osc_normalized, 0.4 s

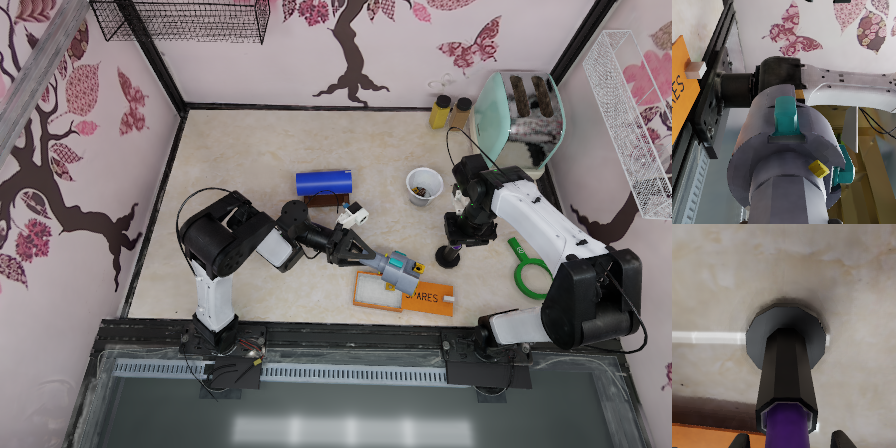R 223 -248 106, -1 0 -100, 3 -100 0, 36. L 165 -30 142, -39 -92 0, -1 0 100, 34. Camera -130 20 875, 46 3 -89, 3 -100 -2

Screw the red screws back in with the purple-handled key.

[0.001, 0.000, 0.005, 0.000, 0.000, 0.000, 0.22, 0.000, 0.000, 0.000, 0.000, 0.000, 0.000, 1.00]
